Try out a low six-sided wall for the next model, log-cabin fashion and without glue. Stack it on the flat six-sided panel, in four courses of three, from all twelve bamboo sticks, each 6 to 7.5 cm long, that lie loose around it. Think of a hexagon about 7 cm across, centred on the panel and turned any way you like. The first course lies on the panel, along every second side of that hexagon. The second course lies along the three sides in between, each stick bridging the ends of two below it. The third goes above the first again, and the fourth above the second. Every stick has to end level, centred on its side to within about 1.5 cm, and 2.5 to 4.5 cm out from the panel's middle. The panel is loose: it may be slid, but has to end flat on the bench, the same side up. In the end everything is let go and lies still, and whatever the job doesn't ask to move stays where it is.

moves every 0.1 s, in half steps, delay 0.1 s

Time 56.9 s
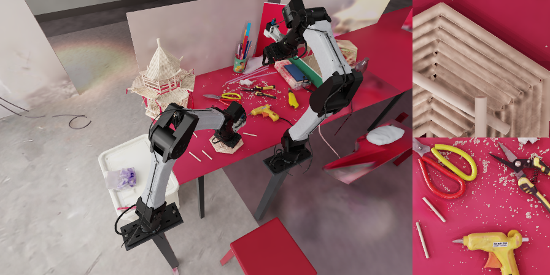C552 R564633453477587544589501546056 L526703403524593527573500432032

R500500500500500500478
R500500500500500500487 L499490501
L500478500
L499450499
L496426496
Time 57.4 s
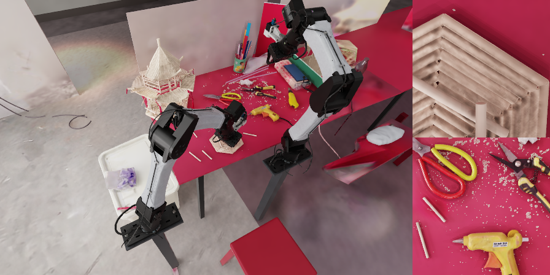C552 R564633453477587544589501546034 L527701404525593527573500432032

L493432493
L482418487494492503500
L471408482493484505500
L468400482492480503500
R499510499499498499500 L452398478492478503500
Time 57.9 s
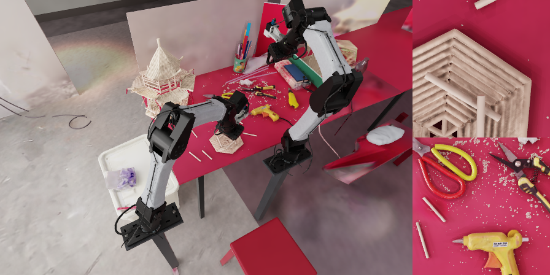C552 R564633453477587544589501546034 L527689404524594526576499435032

R496520499496496496500 L435404474490476505500
R494530497494496495500 L422412470489476506500
R493524499496496496500 L428430475492478506500
R487536499494494495500 L418440477492478506500
R483546498492492490500 L408448474490476505500
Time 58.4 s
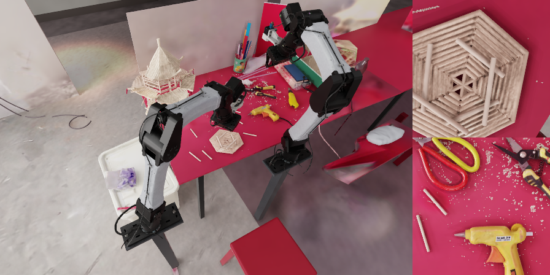C552 R563637453477589540588501547034 L519675401521595524583496444032

R479560497489490488500 L397448471489474506500
R484546499492492490500 L414456473492478506500
R479552500492492490500 L412474466490480505500
R473564497491492489500 L407490462488480505500
R466580493488490489500 L393498460486476506500
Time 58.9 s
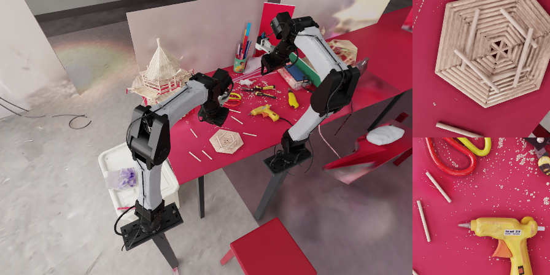C552 R559647450480593532585500553034 L505669399516596523589496455032

R460584494487492488500 L392494462486474506500
R457580497488494489500 L399492460488476505500
R453578495491494489500 L403494458488476505500
R466558499494498492500 L424498461489482503500
R467558497492498490500 L424498461489482503500
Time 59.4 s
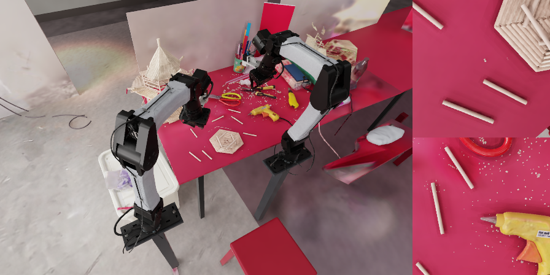C552 R550663447484597521580500560034 L487668396510597520595496470032

R464562498492498490500 L422498462487482502500
R458578489489496488500 L409498458487478502500
R470564492490498491500 L426498460489484503500
R474562493491498489500 L427498456487486502500
R474564496491496489500 L421500456487486502500
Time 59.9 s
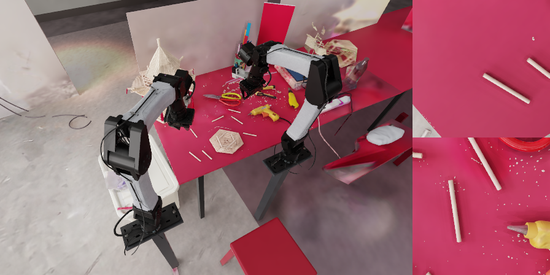C552 R543674446489598514577500563034 L474668394507598517598496482032

R470580489488492486500 L407502454486482504500
R474582487485492487500 L401500451486480504500
R480574490485492487500 L407498448485482502500
R483566492487492488500 L410498448485482502500
R488558492488492489500 L411500447483482504500
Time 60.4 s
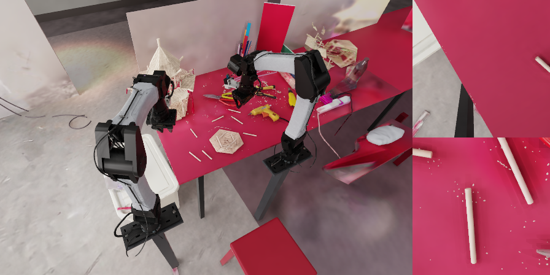C552 R538687444495600506574500567034 L457668391504599513600496497032

R494552492490492491500 L414502446483484501500
R498544490490494491500 L419502446485484502500
R502534489491494492500 L442502451486490501500
R504530487493494493500 L455500454486492501500
R504524487494494495500 L462500458486492501500
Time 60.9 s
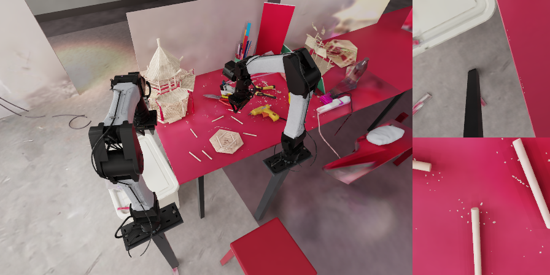C552 R535695445498600502573500569034 L441668387502600508599497511032

R505524488494494495500 L461500460487490502500
R506522487495496493500 L466498464487490502500
R506522487495496493500 L472498469489492501500
R508520485494496495500 L476498470489494501500
R506518487494496495500 L482498475490496502500
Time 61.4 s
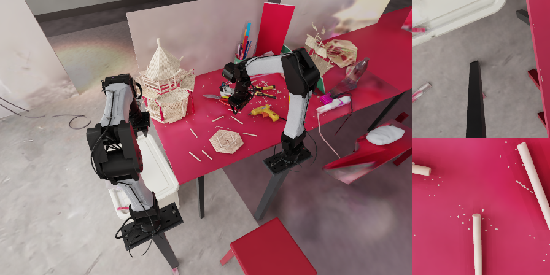C552 R535696445498600502572500569034 L435668384502600506598497518032

R506518487494496495500 L482500475490496502500
R509520487494496495500 L482500475487494502500
R509522487494496495500 L476500473487490502500
R509520487494496492500 L479500476487490502500
R508518488495496493500 L485500475490492502500
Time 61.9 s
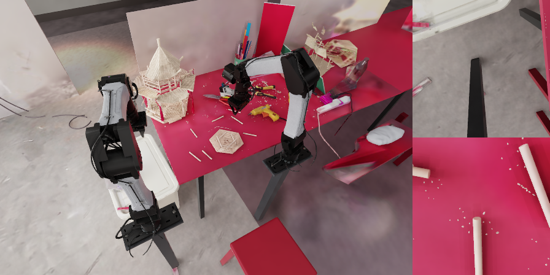C552 R535698445497600502572500569034 L432668384502600504598498521032

R508514488495496493500 L489500476490496502500
R506512487494496495500 L492500476490496502500
R508512485494496495500 L493500478490496502500
R508512485494496495500 L493498478490496502500
R509512487494498495500 L493498478492496500500
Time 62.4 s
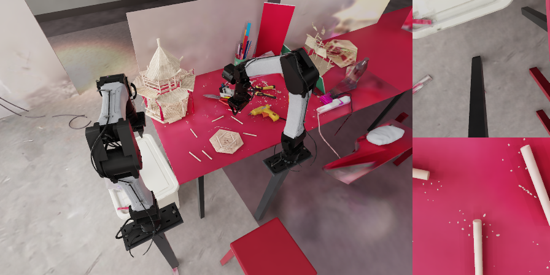C552 R535698445498600502572500570034 L432668383501600503598498522032

R507508490496498496500 L495498482493496502500
R507504493 L496500486
R504500496 L500500492
R504500496 L501500496
R503500497
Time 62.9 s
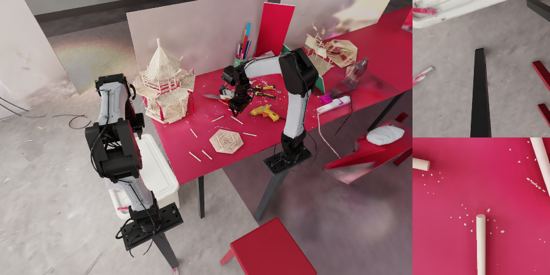C552 R536699444499600500571500570034 L431668381500600499597500524032

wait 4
R500506500
R500510500
R499512501
R497516506
R495518509
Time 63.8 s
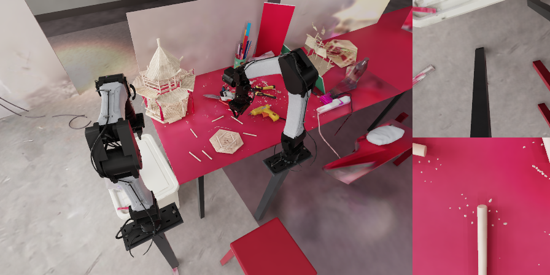C552 R537701442501600498571501570034 L431668381500600499597500524032

R493518510
R492518512
R492518512
R493516510
R493516510
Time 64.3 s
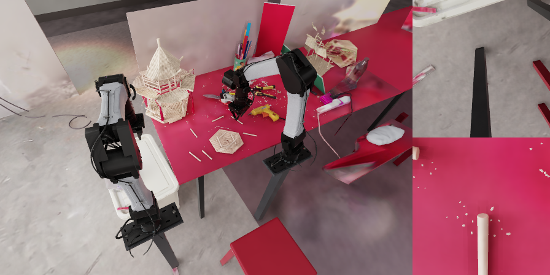C552 R537704442501600498571501571034 L431668381500600499597500524032

R492518512
R492516512
R492516512
R492514512
R492514512
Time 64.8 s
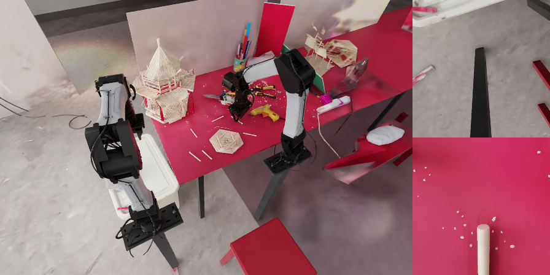C552 R537707442501600498571501571034 L431668381500600499597500524032

R493516510
R493514510
R493514510
R492514512
R492516512
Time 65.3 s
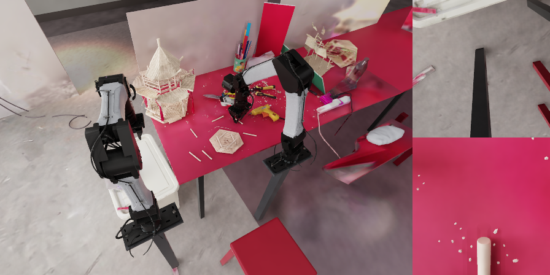C552 R537709442501600498571501571034 L431668381500600499597500524032

R493518510
R493522510
R500500500500500500500
hold
R499498501
R497498503
R499496501
R497494503
R497494503
R497494503501500501467
R497494503501500501467
R497494503501500501487
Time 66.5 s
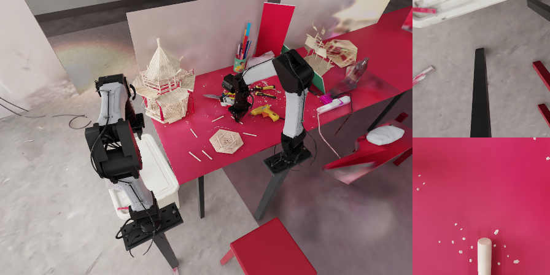C552 R537709442501600498571501571009 L431668381500600499597500524032

R499494504
R496480504
R495464506503498503500
R492436500506488505498
R486410498509478508498
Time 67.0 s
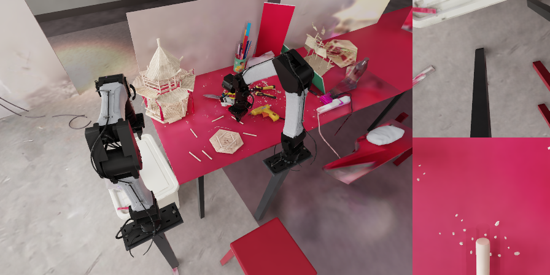C552 R538707441502600497570501571004 L431668381500600499597500524032

R475412474509466508498
R468428455507460507498
R465462431503460503498
R466482424501464501498
R471492431501472501498
